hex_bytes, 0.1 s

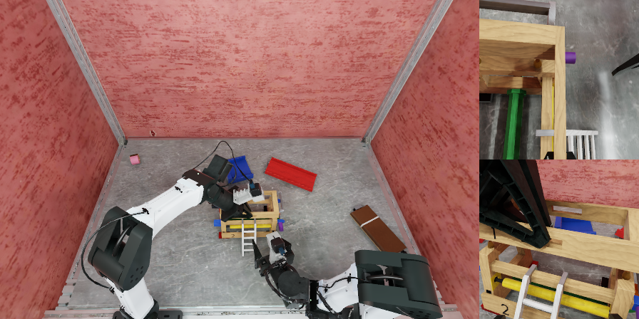R 84 757 306, -36 11 93, 93 -1 36, 66. L 36 736 380, 71 70 -8, 2 -14 -99, 7. Camera 885, 1 77 64, 100 -1 0

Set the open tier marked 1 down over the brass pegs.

8008008008008008004CD7F77FA80C800800800FFF
